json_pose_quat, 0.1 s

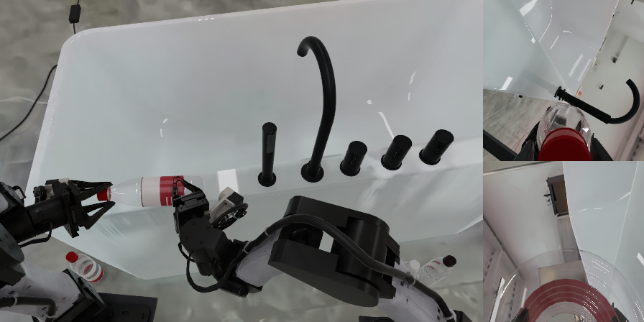R 261 185 648, 85 52 -11, -18 9 -98, 58. L 229 330 668, 65 -66 -38, 50 -1 87, 40. Camera -84 -4 1285, 56 8 -83, 9 -100 -4
{"right": {"position": [0.261, 0.185, 0.648], "rotation": [0.610, -0.616, 0.416, -0.274], "gripper": 0.058}, "left": {"position": [0.229, 0.330, 0.668], "rotation": [0.544, 0.700, 0.447, 0.117], "gripper": 0.040}}

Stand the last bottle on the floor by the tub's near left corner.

{"right": {"rotation": [0.610, -0.617, 0.415, -0.275], "gripper": 0.047}, "left": {"position": [0.230, 0.331, 0.668], "rotation": [0.547, 0.699, 0.444, 0.120], "gripper": 0.026}}
